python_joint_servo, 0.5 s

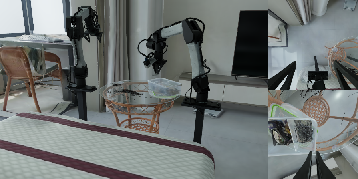R joints 60 106 91 -70 0 -89, 182 -83 126, 5 7 -100, 51 86 9, 11. L joints 13 77 97 -84 6 11, 273 446 300, 44 -1 -90, 1 -100 1, 94. Camera -1223 -476 447, 89 35 -29, 37 -93 1
right.servo_j([1.050, 1.849, 1.581, -1.216, 0.008, -1.557])
right.gripper.move(0.011)
left.servo_j([0.231, 1.347, 1.693, -1.471, 0.108, 0.192])
left.gripper.move(0.094)

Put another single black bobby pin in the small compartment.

right.servo_j([1.153, 2.478, 2.483, -1.552, 0.008, -1.462])
right.gripper.move(0.030)
